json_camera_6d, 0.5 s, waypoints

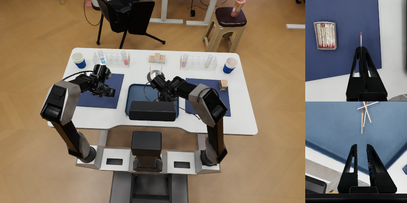R 58 11 948, -12 27 95, 90 -38 22, 14. L -247 -49 976, 10 7 99, 97 23 -12, 1. Camera 909, 1 -47 -88
{"right": {"position": [0.058, 0.011, 0.948], "rotation": [-0.426, -0.882, 0.200, 0.897, -0.383, 0.220], "gripper": 0.014}, "left": {"position": [-0.247, -0.049, 0.976], "rotation": [0.236, -0.971, 0.046, 0.966, 0.230, -0.119], "gripper": 0.001}}

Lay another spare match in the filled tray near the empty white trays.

{"right": {"position": [0.058, 0.011, 0.948], "rotation": [-0.424, -0.883, 0.200, 0.898, -0.382, 0.218], "gripper": 0.015}, "left": {"position": [-0.270, -0.052, 0.976], "rotation": [0.228, -0.973, 0.045, 0.968, 0.222, -0.113], "gripper": 0.000}}
